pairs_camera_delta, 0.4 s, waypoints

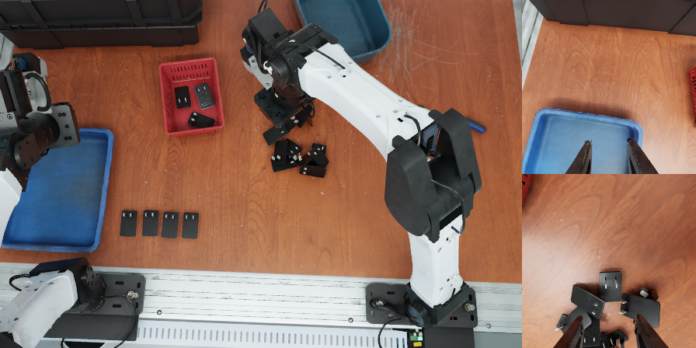R 41 -124 848, -5 16 99, 77 -62 14, 46. L -347 -98 771, -9 -33 94, 99 -13 5, 30. Camera 855, 2 -26 -96

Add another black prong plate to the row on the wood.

R: position x=-1 y=-7 z=+5 rotation rx=-0.5 ry=-1.3 rz=-1.1 grip=+1 | L: rotation rx=+0.1 ry=+0.0 rz=+0.0 grip=+1
